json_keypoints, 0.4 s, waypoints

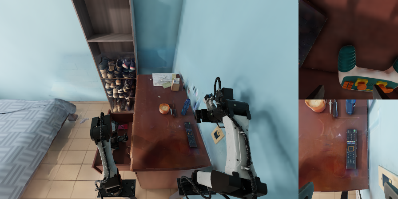R 270 -274 305, 45 1 -89, -3 -100 -2, 94. L 315 337 -131, -5 16 -99, -97 -24 1, 65. Camera -96 43 839, 70 -1 -72, -2 -100 0
{"right": {"points": [215.8, -275.1, 411.7, 271.6, -217.4, 305.8, 268.4, -331.4, 303.4]}, "left": {"points": [320.7, 317.0, -12.4, 273.7, 326.3, -130.3, 355.9, 346.8, -131.0]}}

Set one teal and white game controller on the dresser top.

{"left": {"points": [327.3, 318.8, -20.8, 287.5, 330.2, -141.0, 368.6, 350.3, -136.8]}}
